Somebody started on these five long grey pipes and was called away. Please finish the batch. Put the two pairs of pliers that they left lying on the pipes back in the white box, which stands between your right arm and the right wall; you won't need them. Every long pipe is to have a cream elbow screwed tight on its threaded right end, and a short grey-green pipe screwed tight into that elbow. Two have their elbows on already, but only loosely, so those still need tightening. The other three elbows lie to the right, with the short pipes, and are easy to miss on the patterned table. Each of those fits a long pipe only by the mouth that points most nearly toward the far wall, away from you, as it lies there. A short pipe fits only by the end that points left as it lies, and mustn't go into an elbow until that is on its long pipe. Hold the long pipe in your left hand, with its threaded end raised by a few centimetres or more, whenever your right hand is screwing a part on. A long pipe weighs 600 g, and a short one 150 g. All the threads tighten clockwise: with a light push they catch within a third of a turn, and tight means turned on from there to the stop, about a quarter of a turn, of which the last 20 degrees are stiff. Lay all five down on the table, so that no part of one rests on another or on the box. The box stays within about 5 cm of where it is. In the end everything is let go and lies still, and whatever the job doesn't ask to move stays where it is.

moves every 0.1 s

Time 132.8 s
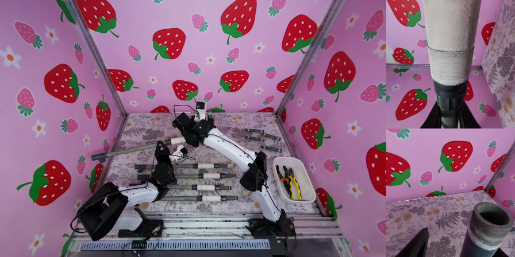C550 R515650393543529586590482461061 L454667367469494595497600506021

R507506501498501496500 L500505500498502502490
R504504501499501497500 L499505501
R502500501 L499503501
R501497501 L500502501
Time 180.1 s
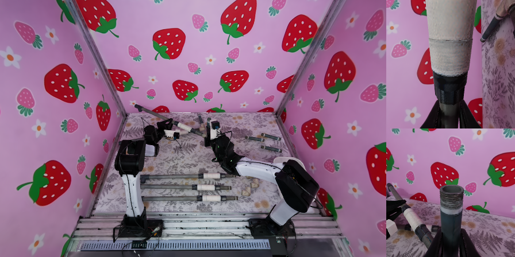C550 R516663389479505598598499521020 L463688424553502585503600496022

R507509502497532500490 L500498500
R507510500497532500490
R507511499497531500490
R507510498498531499490
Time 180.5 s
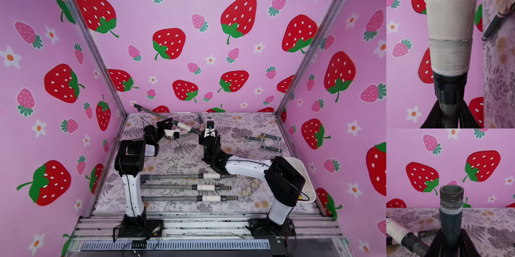C550 R517663390509505599600499492020 L463687424552502585503600496022

R507510497498531499490 L502500499
R507509496499531498490 L502500499
R507509495499531498490
R507508495499523498490 L494500486500495501490
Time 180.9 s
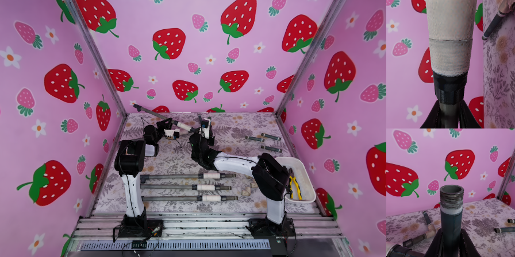C550 R517663390536506593593498464020 L462687424551502586503600496022

R506508494499515499490 L487500473499488501490
R506508494499508499490 L484500468499486501490
R505507496500506499490 L485497466501484501490
R505506499500505499490 L485494466503483501490
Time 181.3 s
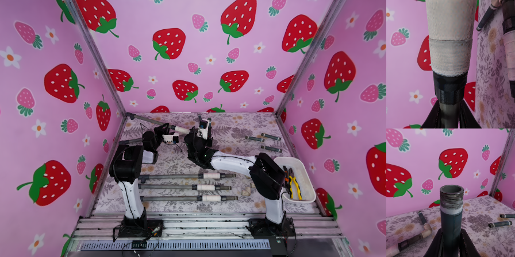C550 R517664389541506591591497459020 L458688414537506592502600492022

R504505499500504499490 L486494468504483501490
R503504500500503499490 L488493466504482501490
R502503501 L489492464504481501490
R501502501 L489492466504482501490
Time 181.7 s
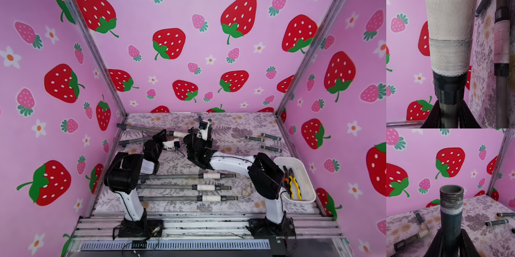C550 R517665388544506590590496456020 L455688403522508597501600492022

L490491468504483500490
L493492472504485500490
L495493475504487500490
L496494479504489500490
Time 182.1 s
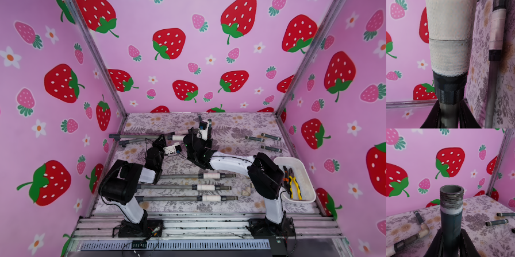C550 R517665388544506590590496456020 L452687392505508600500600492022

L496494483504491500490
L497495489504493499490
R500496501 L498496495504496499490
R500493501 L498496499504498499490
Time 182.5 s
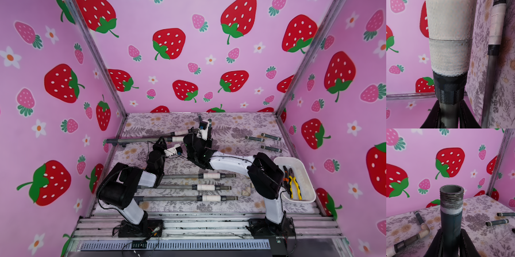C550 R517665389544506590590497456020 L452686388498507600500600493022

R500490501 L498496500504499499490
R500489500 L499498500503499499490
R501489500
R501488499
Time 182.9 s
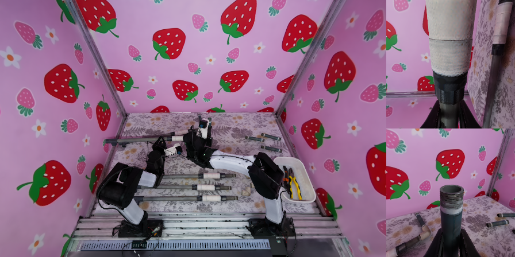C550 R517663389544505590590497456020 L452685388497505600501600495022

R501490499
R501491499 L500502500
R502492499 L500502501
R502492499
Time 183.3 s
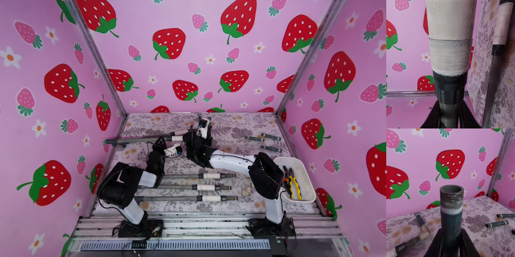C550 R517663389544506590590497456020 L452685388497505600502600495022

R502492498
R501492498
R501492498
R501491498
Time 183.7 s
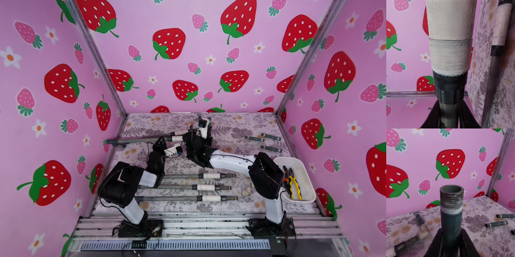C550 R517663389544506590590495456020 L452686388497505600503600495022

R501491499 L499498500
R501492499 L499498500
R501492499
R501493499
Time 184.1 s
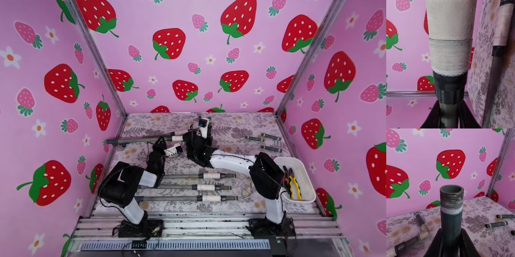C550 R517662389544506590590496457020 L452685388497504600503600496022

R501495499
R501497499
R501498499 L500502500
L500503500
L500503500
L500503500
L500503500
L500503500
L500503500
R501499500501501501522 L500503500
